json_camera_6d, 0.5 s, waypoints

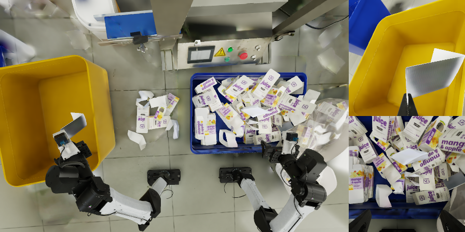R 437 118 796, -6 -54 84, 100 -2 6, 95. L -389 88 652, -61 -61 51, 79 -43 44, 1. Camera 1063, 6 11 -99
{"right": {"position": [0.437, 0.118, 0.796], "rotation": [0.020, -0.840, -0.542, 0.998, -0.017, 0.065], "gripper": 0.095}, "left": {"position": [-0.389, 0.088, 0.652], "rotation": [0.052, -0.671, -0.740, 0.790, -0.425, 0.441], "gripper": 0.001}}

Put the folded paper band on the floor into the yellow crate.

{"right": {"position": [0.437, 0.118, 0.796], "rotation": [0.020, -0.840, -0.542, 0.998, -0.018, 0.065], "gripper": 0.095}, "left": {"position": [-0.428, 0.080, 0.650], "rotation": [0.010, -0.619, -0.785, 0.744, -0.520, 0.419], "gripper": 0.000}}
